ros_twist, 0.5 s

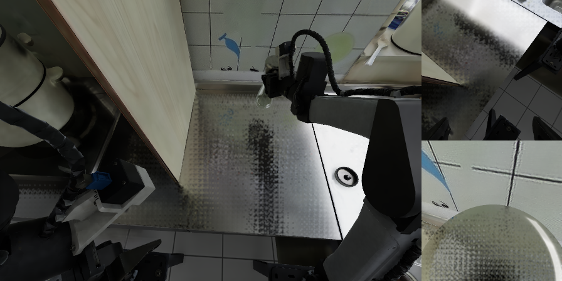R 569 -145 326, 87 32 -38, 35 -94 0, 49. L 91 116 465, 40 -50 -77, -78 -62 1, 82. Camera 61 0 747, 51 7 -86, 8 -100 -3

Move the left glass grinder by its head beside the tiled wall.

right_twist: {linear: {x: 0.000, y: 0.000, z: 0.000}, angular: {x: 0.00, y: 0.01, z: 0.00}}
right_gripper: {position: 0.039}
left_twist: {linear: {x: 0.000, y: 0.000, z: 0.000}, angular: {x: 0.00, y: 0.00, z: 0.00}}
left_gripper: {position: 0.084}
